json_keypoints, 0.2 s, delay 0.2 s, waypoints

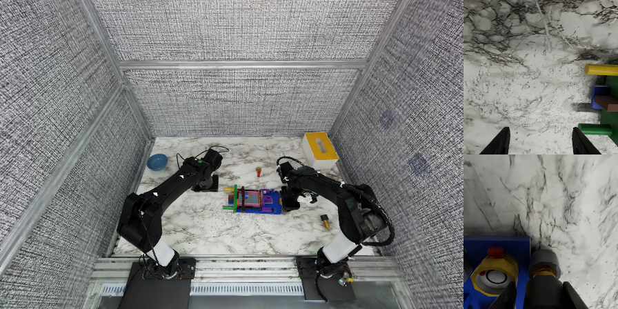R 246 -195 53, -5 3 -100, -100 3 5, 41. L 300 164 133, 25 1 -97, 0 -100 -1, 54. Camera -138 52 897, 64 0 -77, 0 -100 -1
{"right": {"points": [252.7, -198.1, 172.4, 277.0, -195.9, 51.0, 215.6, -194.2, 54.3]}, "left": {"points": [269.8, 162.6, 248.9, 299.6, 127.4, 132.2, 299.4, 201.0, 133.1]}}

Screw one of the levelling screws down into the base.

{"right": {"points": [251.9, -197.4, 172.4, 278.8, -196.4, 50.8, 212.5, -194.5, 54.3]}, "left": {"points": [269.8, 162.4, 248.3, 299.7, 127.1, 131.6, 299.2, 201.2, 132.6]}}
